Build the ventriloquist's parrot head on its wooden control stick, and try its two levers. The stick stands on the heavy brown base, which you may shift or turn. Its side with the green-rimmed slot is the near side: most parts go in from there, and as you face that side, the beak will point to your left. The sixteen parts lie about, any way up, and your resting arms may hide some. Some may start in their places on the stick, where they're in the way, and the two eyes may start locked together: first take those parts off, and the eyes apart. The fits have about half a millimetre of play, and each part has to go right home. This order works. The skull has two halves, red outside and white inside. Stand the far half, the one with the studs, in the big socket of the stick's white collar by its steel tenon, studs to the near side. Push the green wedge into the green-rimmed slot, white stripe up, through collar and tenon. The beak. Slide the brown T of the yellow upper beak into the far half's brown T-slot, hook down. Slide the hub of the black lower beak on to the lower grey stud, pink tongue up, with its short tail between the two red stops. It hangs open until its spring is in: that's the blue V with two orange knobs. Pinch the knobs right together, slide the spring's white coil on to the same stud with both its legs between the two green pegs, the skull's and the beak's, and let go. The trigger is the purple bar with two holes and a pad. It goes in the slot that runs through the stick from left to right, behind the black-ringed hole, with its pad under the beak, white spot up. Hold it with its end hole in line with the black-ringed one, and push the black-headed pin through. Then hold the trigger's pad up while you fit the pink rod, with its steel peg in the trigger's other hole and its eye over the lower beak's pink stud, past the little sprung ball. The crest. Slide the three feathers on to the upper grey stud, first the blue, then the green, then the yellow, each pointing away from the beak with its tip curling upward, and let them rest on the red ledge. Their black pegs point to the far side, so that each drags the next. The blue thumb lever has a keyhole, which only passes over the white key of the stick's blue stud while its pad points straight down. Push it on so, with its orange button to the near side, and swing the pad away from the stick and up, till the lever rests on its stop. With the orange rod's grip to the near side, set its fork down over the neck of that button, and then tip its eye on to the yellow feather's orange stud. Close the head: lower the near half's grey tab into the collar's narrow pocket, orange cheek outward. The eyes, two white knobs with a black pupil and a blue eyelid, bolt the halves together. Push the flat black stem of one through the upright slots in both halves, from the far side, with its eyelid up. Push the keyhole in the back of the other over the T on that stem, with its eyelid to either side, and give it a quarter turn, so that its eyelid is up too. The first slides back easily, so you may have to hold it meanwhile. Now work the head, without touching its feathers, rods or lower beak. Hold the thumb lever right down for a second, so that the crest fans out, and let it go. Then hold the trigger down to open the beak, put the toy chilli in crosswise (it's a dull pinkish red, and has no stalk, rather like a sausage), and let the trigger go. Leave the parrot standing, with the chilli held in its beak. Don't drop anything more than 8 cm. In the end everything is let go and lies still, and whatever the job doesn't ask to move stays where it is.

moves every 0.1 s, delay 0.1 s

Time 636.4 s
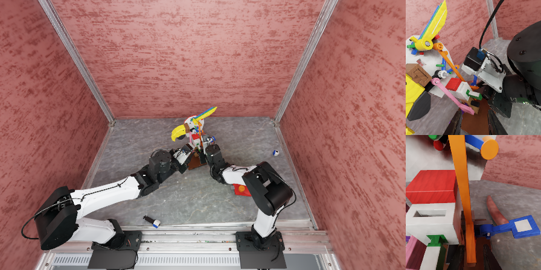C551 R500691388467538586593497537017 L486664362559526577569534436027

R509505482497499499500
R511508483496499498500
R512509483496500498500
R513510484496500498500
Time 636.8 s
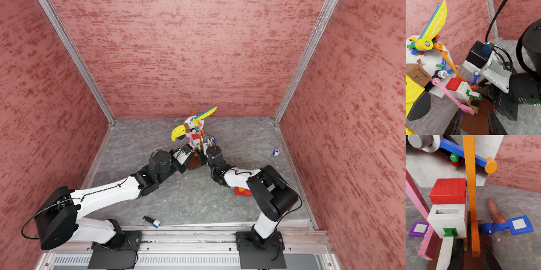C551 R499688385465536587593498538017 L486664362559526577569534436027

R513511485495500497500
R513513488495501497500
R513514490495501497500
R513517491494501497500
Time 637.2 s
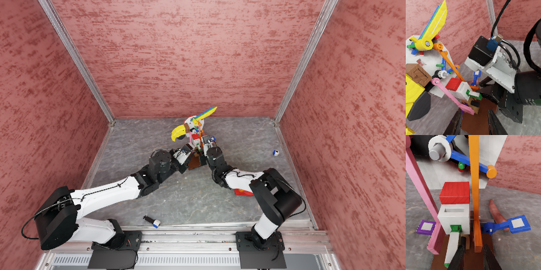C551 R499686383464534587592498539017 L486664362559526577569534436027

R513517491494501497500
R513517491494501497500
R513517491494501497500
R512516494495502497500
R510511498496502497500
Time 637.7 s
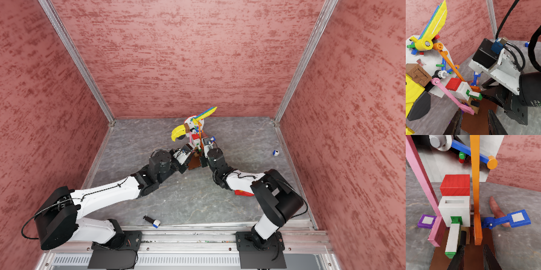C551 R500688381463536586592498540017 L486664362559526577569534436027

R508507500498502498500
R506503501
R504501501
R503499502
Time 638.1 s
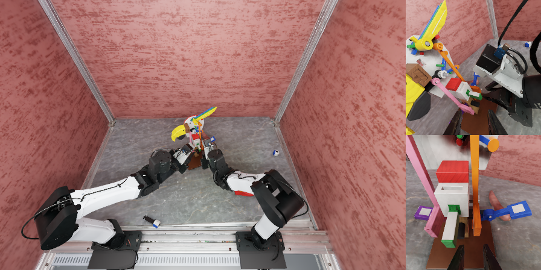C551 R501690379464540585592497540017 L486664362559526577569534436027

R502499502
R501499501
hold
hold
R510505494495502498531
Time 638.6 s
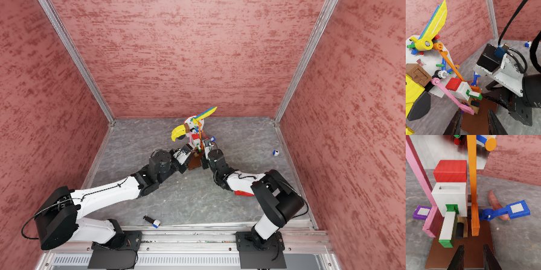C551 R502690380465540585592497540017 L486664362559526577569534436027

R519511487490503495531
R525517481486503492517
R526523477483503491500
R526530472481503490500
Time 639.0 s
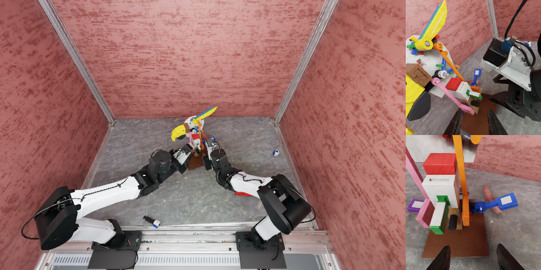C551 R507690377468546583593496537048 L486664362559526577569534436027

R527534468479503490500
R528533466478503490500
R528531467478503491500
R528528466478503492500
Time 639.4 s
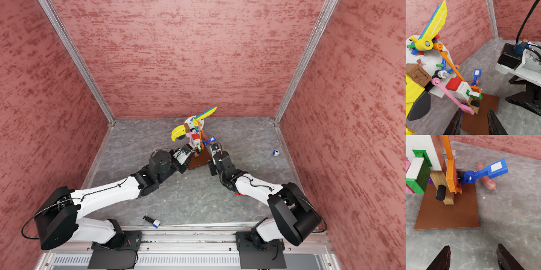C551 R515696369475561575593494536048 L486664362559526577569534436027

R527528464477503493500
R527527461477503493500
R527526460477502493500
R529523458476503495500
